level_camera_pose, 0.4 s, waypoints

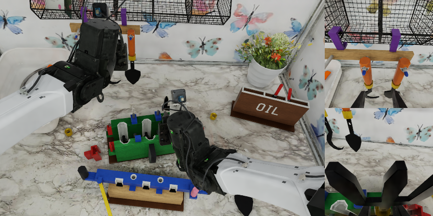R 60 558 391, -18 40 90, 98 1 20, 31. L -108 422 508, -1 36 93, 100 -2 2, 38. Camera 698, 5 80 60, 100 -6 0
R515640348482540590598501520031 L473605377499536593600498502038

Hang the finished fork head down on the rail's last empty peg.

R515639348481540590598501520032 L472605376499537593600499502038
